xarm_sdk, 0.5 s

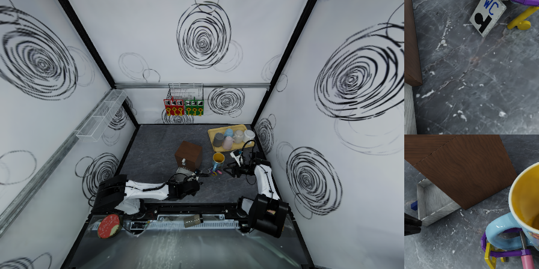R 210 -221 174, 32 82 -47, 68 -54 -49, 60. L 155 -25 77, 55 -41 -73, -59 -81 1, 9. Camera -121 -57 892, 64 -1 -77, -1 -100 1
right.set_servo_cartesian([209.7, -220.6, 174.1, -133.7, -47.5, 13.8])
right.set_gripper_position(535)
left.set_servo_cartesian([154.5, -25.2, 77.0, 179.3, -43.2, -35.7])
left.set_gripper_position(77)

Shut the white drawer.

right.set_servo_cartesian([210.5, -220.9, 174.1, -134.0, -47.8, 14.0])
right.set_gripper_position(538)
left.set_servo_cartesian([131.4, 55.5, 65.7, 179.5, -39.3, -28.6])
left.set_gripper_position(65)
